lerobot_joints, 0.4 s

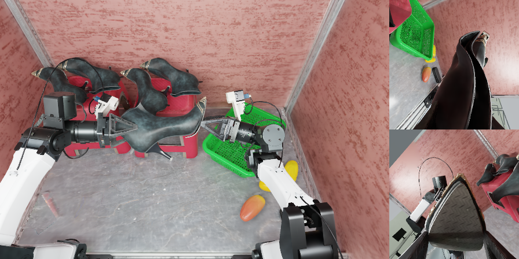R joints 7 81 54 63 -70 77, 309 -103 395, 16 97 18, 75 0 -67, 65. L joints -9 75 83 -40 67 -44, 279 101 388, 18 -96 -22, -22 -26 94, 46. Camera -121 -69 891, 63 -1 -78, 0 -100 1
{"right_j1.pos": 7.1, "right_j2.pos": 81.1, "right_j3.pos": 53.9, "right_j4.pos": 63.1, "right_j5.pos": -70.4, "right_j6.pos": 77.1, "right_grip.pos": 69, "left_j1.pos": -9.2, "left_j2.pos": 75.2, "left_j3.pos": 83.1, "left_j4.pos": -40.0, "left_j5.pos": 67.1, "left_j6.pos": -44.1, "left_grip.pos": 49}

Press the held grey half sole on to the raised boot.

{"right_j1.pos": 6.5, "right_j2.pos": 80.8, "right_j3.pos": 53.4, "right_j4.pos": 64.3, "right_j5.pos": -70.6, "right_j6.pos": 78.3, "right_grip.pos": 64, "left_j1.pos": -8.8, "left_j2.pos": 75.0, "left_j3.pos": 82.8, "left_j4.pos": -39.9, "left_j5.pos": 66.7, "left_j6.pos": -44.6, "left_grip.pos": 1}
